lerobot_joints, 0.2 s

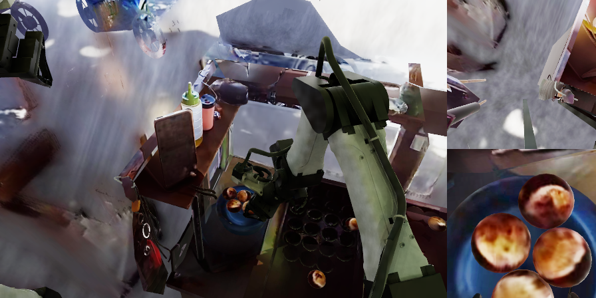R joints 10 149 65 17 -25 -44, 405 -87 -193, 29 49 -83, 85 -52 -1, 57. L joints 12 76 98 -85 6 12, 269 269 304, 47 0 -88, -2 -100 -1, 92. Camera -130 -11 542, 72 -1 -70, -4 -100 -3
{"right_j1.pos": 9.5, "right_j2.pos": 149.4, "right_j3.pos": 65.2, "right_j4.pos": 17.3, "right_j5.pos": -24.8, "right_j6.pos": -43.6, "right_grip.pos": 62, "left_j1.pos": 11.7, "left_j2.pos": 76.2, "left_j3.pos": 98.0, "left_j4.pos": -85.0, "left_j5.pos": 6.1, "left_j6.pos": 11.8, "left_grip.pos": 100}

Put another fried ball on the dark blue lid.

{"right_j1.pos": 6.7, "right_j2.pos": 143.0, "right_j3.pos": 61.3, "right_j4.pos": 16.4, "right_j5.pos": -25.9, "right_j6.pos": -45.9, "right_grip.pos": 62, "left_j1.pos": 11.7, "left_j2.pos": 76.2, "left_j3.pos": 98.0, "left_j4.pos": -85.0, "left_j5.pos": 6.1, "left_j6.pos": 11.8, "left_grip.pos": 100}
